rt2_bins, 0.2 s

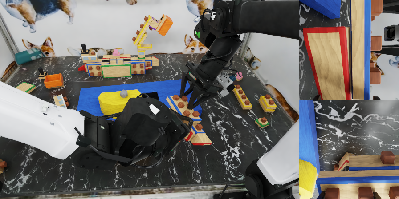R 234 -164 146, -9 43 -90, -96 -26 -3, 45. L 146 -134 132, 58 -71 -41, 8 -45 89, 51. Camera -158 -35 505, 74 -4 -67, -6 -100 0

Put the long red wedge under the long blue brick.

0 128 128 124 117 127 134 255 122 135 131 128 128 128 112
